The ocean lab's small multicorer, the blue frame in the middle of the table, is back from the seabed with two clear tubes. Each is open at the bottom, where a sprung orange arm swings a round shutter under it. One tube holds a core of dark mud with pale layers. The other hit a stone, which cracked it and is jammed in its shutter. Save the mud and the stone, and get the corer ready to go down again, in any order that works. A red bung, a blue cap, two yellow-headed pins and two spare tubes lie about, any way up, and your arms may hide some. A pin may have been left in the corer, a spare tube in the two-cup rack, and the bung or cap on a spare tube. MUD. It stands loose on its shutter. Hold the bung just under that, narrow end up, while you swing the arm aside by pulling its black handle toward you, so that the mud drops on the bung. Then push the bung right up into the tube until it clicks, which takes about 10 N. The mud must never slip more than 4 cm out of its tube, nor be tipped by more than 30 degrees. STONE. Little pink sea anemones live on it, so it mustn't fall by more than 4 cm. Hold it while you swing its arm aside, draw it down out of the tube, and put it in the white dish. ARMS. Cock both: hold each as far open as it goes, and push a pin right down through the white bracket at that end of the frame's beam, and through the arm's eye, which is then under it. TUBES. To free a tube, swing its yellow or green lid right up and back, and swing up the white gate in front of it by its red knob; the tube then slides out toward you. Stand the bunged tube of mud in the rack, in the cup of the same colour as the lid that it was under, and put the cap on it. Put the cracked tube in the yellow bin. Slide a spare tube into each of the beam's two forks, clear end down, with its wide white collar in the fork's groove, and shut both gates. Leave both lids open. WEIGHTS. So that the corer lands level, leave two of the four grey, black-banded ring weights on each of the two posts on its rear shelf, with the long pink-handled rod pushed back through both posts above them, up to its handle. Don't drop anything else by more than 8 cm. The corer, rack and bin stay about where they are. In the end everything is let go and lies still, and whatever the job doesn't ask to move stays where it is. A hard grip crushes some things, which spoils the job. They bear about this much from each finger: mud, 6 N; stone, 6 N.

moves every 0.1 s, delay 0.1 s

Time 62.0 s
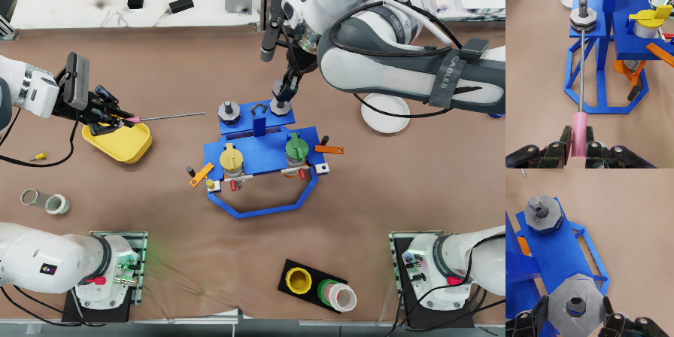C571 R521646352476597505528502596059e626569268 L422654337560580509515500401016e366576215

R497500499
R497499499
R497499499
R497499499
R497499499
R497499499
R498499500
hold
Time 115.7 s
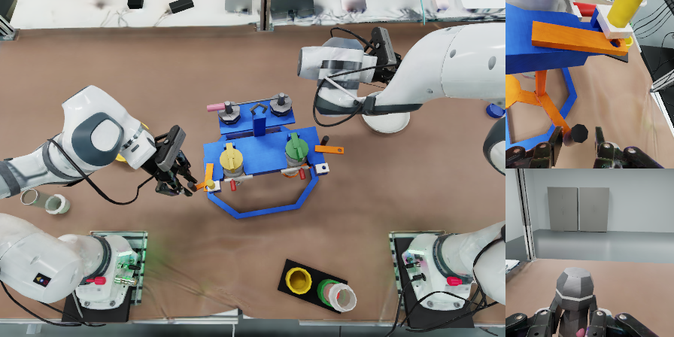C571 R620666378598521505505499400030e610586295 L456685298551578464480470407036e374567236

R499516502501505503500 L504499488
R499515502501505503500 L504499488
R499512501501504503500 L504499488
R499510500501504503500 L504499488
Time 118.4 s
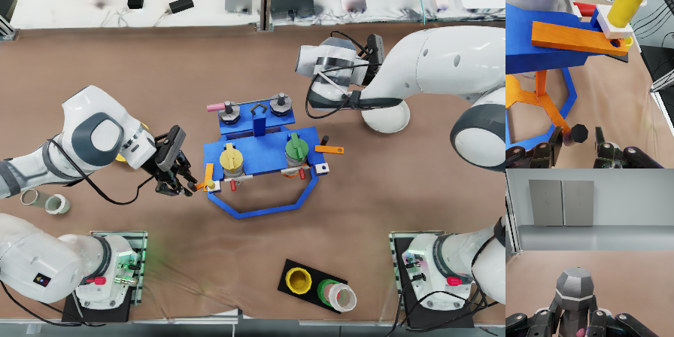C571 R621682380597524493493499400030e606597304 L456685298551578464480470407036e374567236

R496545513501509501500 L504499488
R496543512501509500500 L504499488
R496542510501509500500 L504499488
R495541509500509500500 L504499488
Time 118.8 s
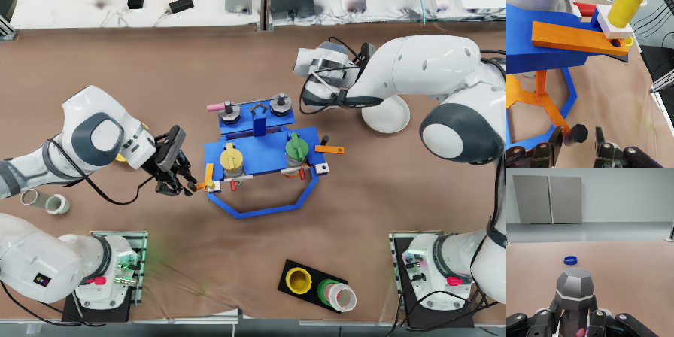C571 R621695383596525485484500401030e602610311 L456685298551578464480470407036e374567236

R495541509500509501500 L504499488
R495541508500509501500 L504499488
R497540507501508501500 L504499488
R499538506501507502500 L504499488
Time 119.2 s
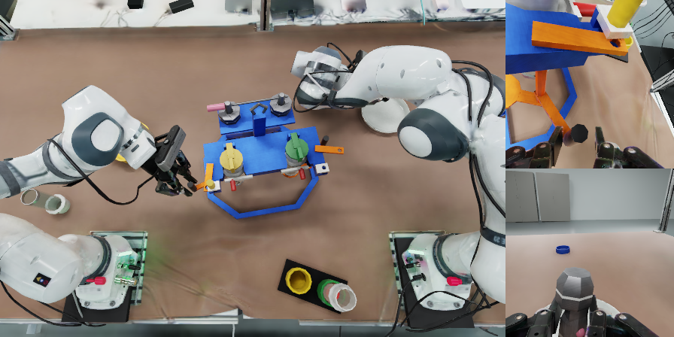C571 R620708385594526477476499403030e601622316 L456685298551578464480470407036e374567236

R501533505502505503500 L504499488
R503529503502503504500 L504499488
R504524502502502505500 L504499488
R505523501502501506500 L504499488
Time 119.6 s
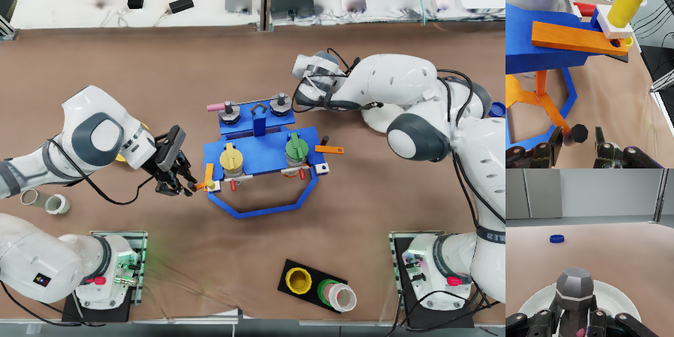C571 R621718385592528473472499404030e601630319 L456685298551578464480470407036e374567236

R507519500502500506500e501492499 L504499488
R510517498502500505500e501489498 L504499488
R514512496501499504500 L504499488
R517508493501499503500 L504499488
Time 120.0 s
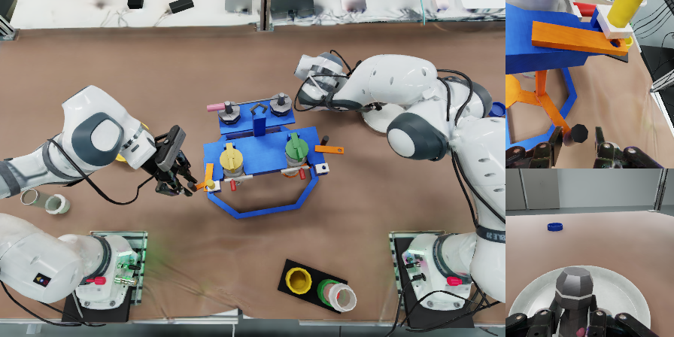C571 R623724386590533473471500404030e602631319 L456685298551578464480470407036e374567236

R517506491501499504500 L504499488
R518504490501499504500 L504499488
R519504489501499506500 L504499488
R519505488501499506500 L504499488
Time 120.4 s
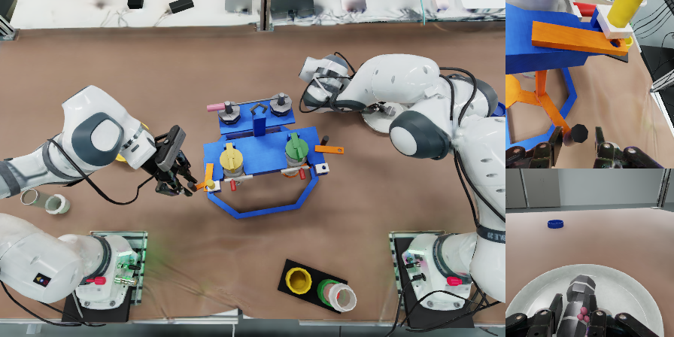C571 R627726386590535474472500404030e603628319 L456685298551578464480470407036e374567236

R515503489501499505500e503472493 L504499488
R513503490501499505500e501475492 L504499488
R510504490501499505500 L504499488
R509505491501499504500 L504499488
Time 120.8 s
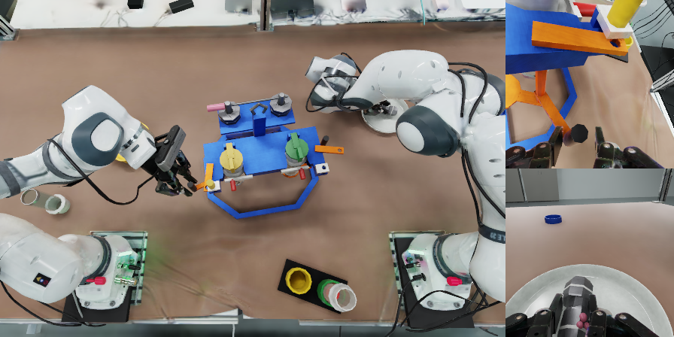C571 R631728385588539473471500404030e604624319 L456685298551578464480470407036e374567236

R510505491501499504500 L504499488
R510505491501499504500 L504499488
R511506490501499505500 L504499488
R509504490501499505500e499481492 L504499488
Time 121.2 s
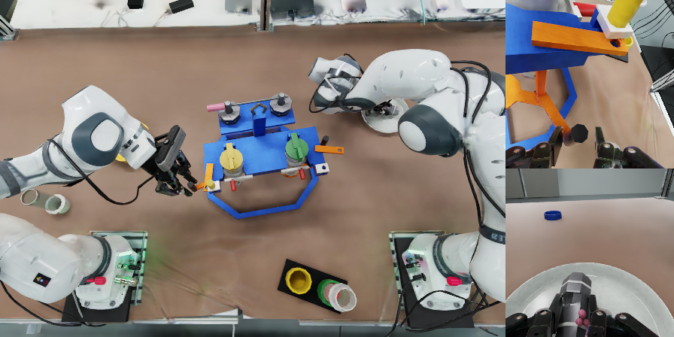C571 R633730384588540474472500404030e604623319 L456685298551578464480470407036e374567236

R507502491501499504500e498482492 L504499488
R506499491 L504499488
R503497492 L504499488
R502497492 L504499488
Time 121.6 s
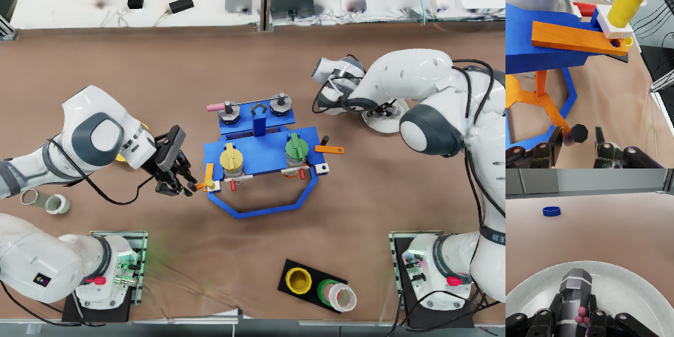C571 R634731384587542475472501404030e604621318 L456685298551578464480470407036e374567236

R502497492 L504499488
R502497492 L504499488
R502497492 L504499488
R502497492 L504499488
R502497492 L504499488
R502497492 L504499488
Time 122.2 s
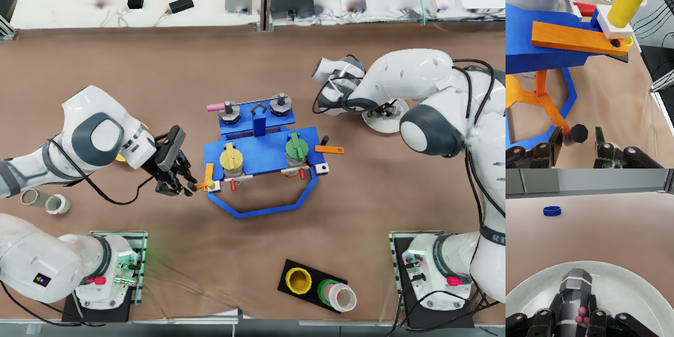C571 R634731384587543475472501404030e604620318 L456685298551578464480470407036e374567236

R502498492 L504499488
R502500494 L504499488
R502501496 L504499488
R502502499 L504499488
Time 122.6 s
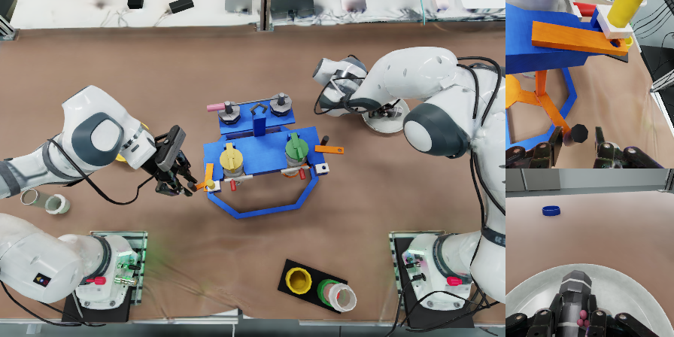C571 R634729382586544476473501404030e604617316 L456685298551578464480470407036e374567236

R501503500 L504499488
R501503501 L504499488
R500503502 L504499488
R500503502 L504499488
R500503502 L504499488
R500503502 L504499488
R500503502 L504499488
R500503502 L504499488
R500503502 L504499488
R500503502499500500529 L504499488
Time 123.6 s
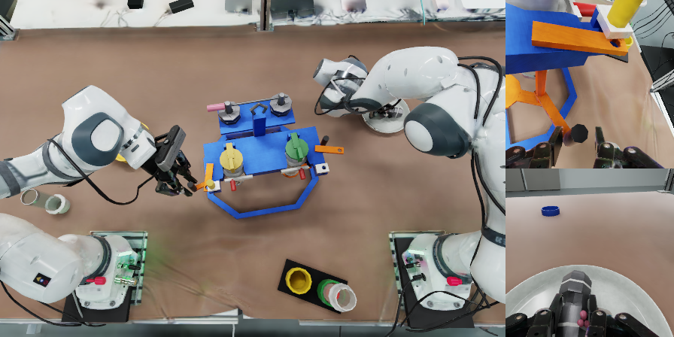C571 R634729381586544476473500404030e604617316 L456685298551578464480470407036e374567236

R500503502499500500529 L504499488
R500503502499501500529 L504499488
R500503502499500500516 L504499488
R500503502 L504499488
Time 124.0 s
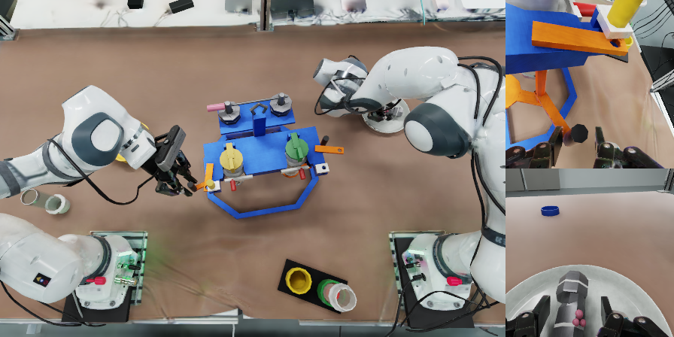C571 R634730381586544475472500404060e604617316 L456685298551578464480470407036e374567236

R500503502 L504499488
R500503502 L504499488
R500502502 L504499488
R500502502 L504499488
R500502503 L504499488
R500501503 L504499488
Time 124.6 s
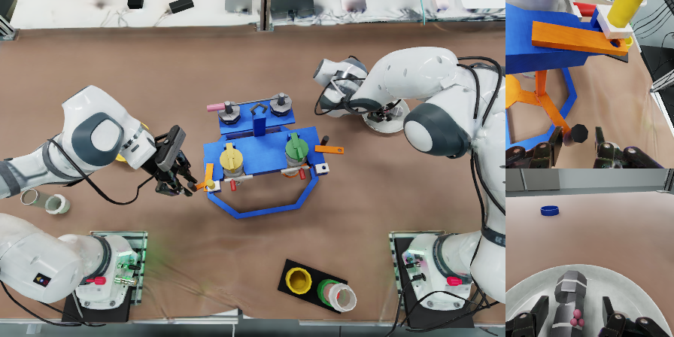C571 R634730381586544475472500404060e604616316 L456685298551578464480470407036e374567236

R500501503 L504499488
R496487504 L504499488
R492474505 L504499488
R489462505 L504499488
R487453504 L504499488
R487450498499497501500 L504499488
R487450493499494502500 L504499488
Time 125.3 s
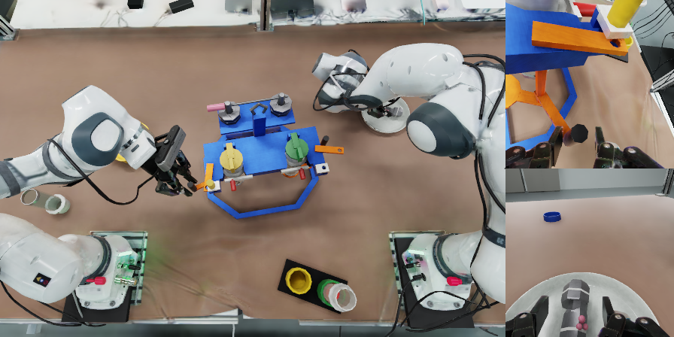C571 R631721383586544476473501404060e604612314 L456685298551578464480470407036e374567236

R488450486498490503500e502450468 L504499488
R490448479498487503500e506443461 L504499488
R489443475499484504500 L504499488
R488440472499481505500 L504499488
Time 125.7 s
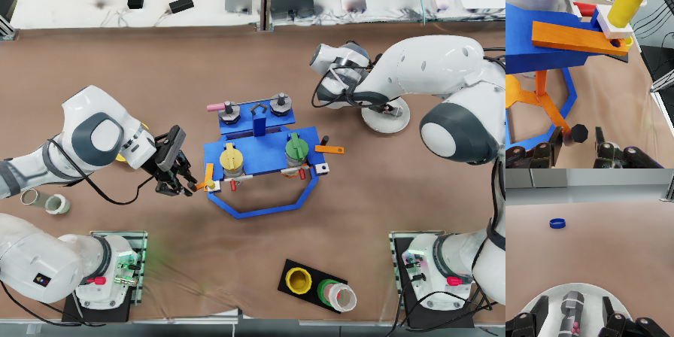C571 R626708380586547482480499402060e605601306 L456685298551578464480470407036e374567236

R486434470500477505500 L504499488
R484430468500475505500 L504499488
R479430465501473506478 L504499488
R476430464501473506478 L504499488
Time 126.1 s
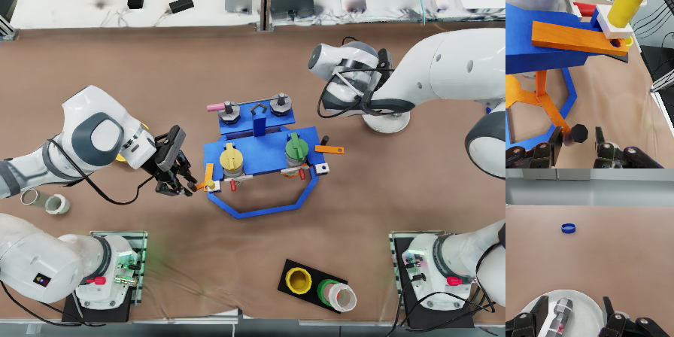C571 R618691371585552498499498400059e610584291 L456685298551578464480470407036e374567236

R472432463502472505478 L504499488
R470434464503471504494 L504499488
R466438465503471504500 L504499488
R463441465504471503500 L504499488
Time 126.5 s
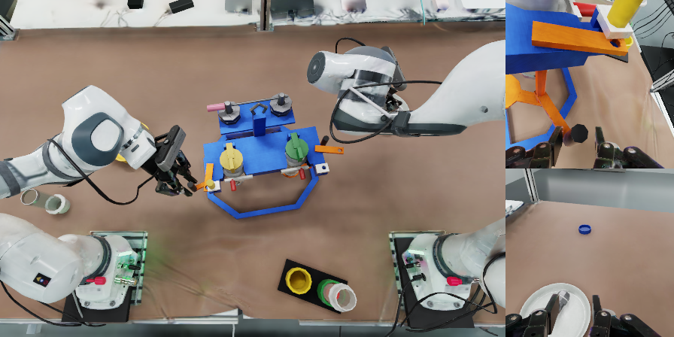C571 R607673360580558518523499403038e621571273 L456685298551578464480470407036e374567236

R460445466504472502500 L504499488
R458447466505472502500 L504499488
R461454471505475500500 L504499488
R466459476505478499500 L504499488
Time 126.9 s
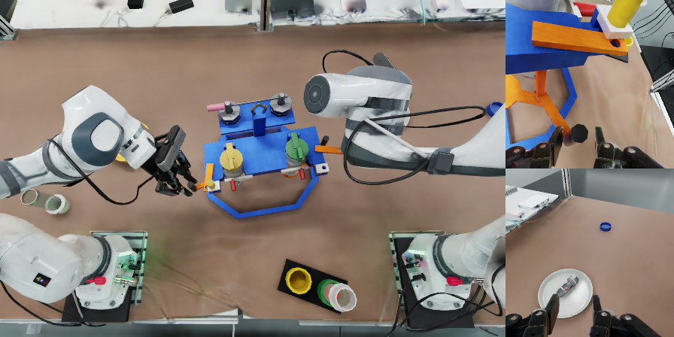C571 R592660348569561538546503411038e631566260 L456685298551578464480470407036e374567236

R470464480505480499500 L504499488
R481471489505485498500 L504499488
R479473489505485498500 L504499488
R476473488505485498500 L504499488
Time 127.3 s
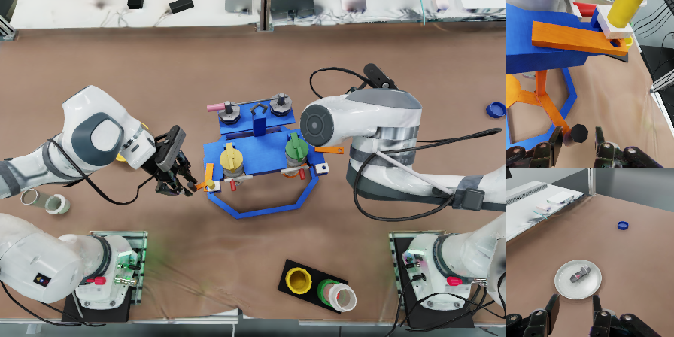C571 R583654341562562548558505419038e636565254 L456685298551578464480470407036e374567236

R469471484505483498500 L504499488
R475473488505486498500 L504499488
R473473487506486498500 L504499488
R471473487506485498500 L504499488
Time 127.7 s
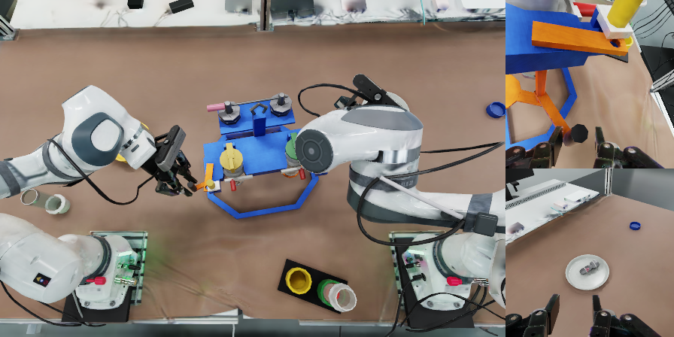C571 R574651334556562556567506426038e637565251 L456685298551578464480470407036e374567236

R466472484506484498500 L504499488
R472474489505487498500 L504499488
R469474489505487498500 L504499488
R467475488505486498500 L504499488
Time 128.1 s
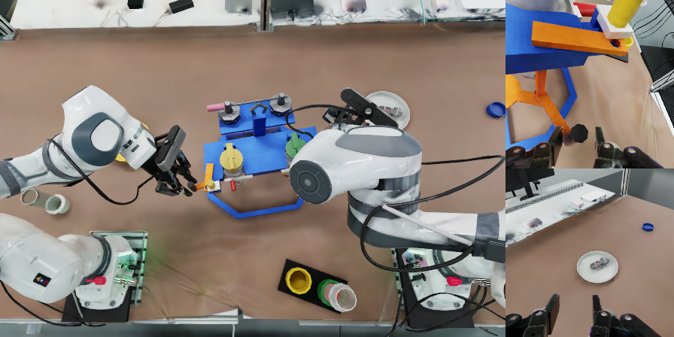C571 R565648328549561562575506434038e638565249 L456685298551578464480470407036e374567236

R461474485505485498500 L504499488
R467477489505487499500 L504499488
R464479489505487499500 L504499488
R461480489505487498500 L504499488
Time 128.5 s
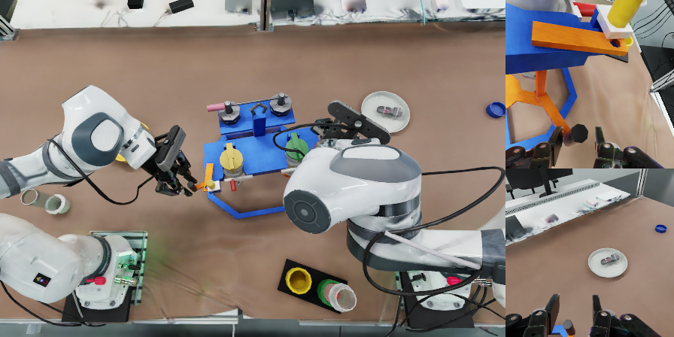C571 R557645322542560568582507443038e638565248 L456685298551578464480470407036e374567236

R456481486505485498500 L504499488
R462483490505488498500 L504499488
R459486489505488498500 L504499488
R456487488505487497500 L504499488
